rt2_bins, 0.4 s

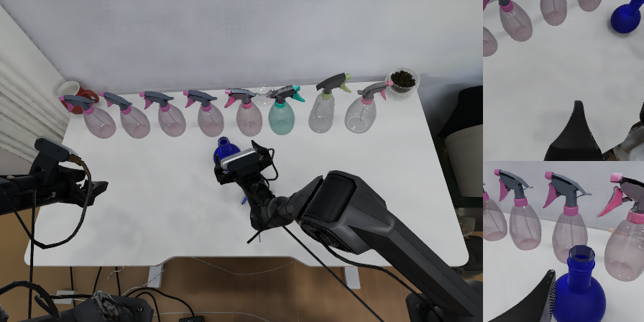R 412 84 131, 89 37 -26, 38 -93 -1, 97. L 275 380 273, 51 -26 -82, -46 -89 0, 54. Camera 2 -1 850, 47 9 -88, 0 -100 -10

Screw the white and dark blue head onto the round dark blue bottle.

0 130 134 118 128 129 129 7 128 128 128 128 128 128 112
